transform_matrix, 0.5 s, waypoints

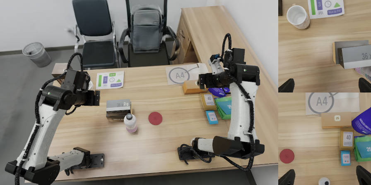R 274 -353 317, 47 1 -88, 0 -100 -2, 94. L 249 232 299, 47 -5 -88, -12 -99 -1, 94. Camera -110 4 919, 51 -2 -86, -8 -100 -2
right matrix: 0.885 -0.003 0.466 0.274 -0.012 -1.000 0.015 -0.353 0.466 -0.019 -0.885 0.317; gripper: 0.094
left matrix: 0.877 -0.120 0.466 0.249 -0.111 -0.993 -0.047 0.232 0.468 -0.010 -0.883 0.299; gripper: 0.094

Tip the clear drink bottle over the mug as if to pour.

left matrix: 0.762 -0.253 0.596 0.189 -0.200 -0.967 -0.155 0.122 0.616 -0.001 -0.788 0.276
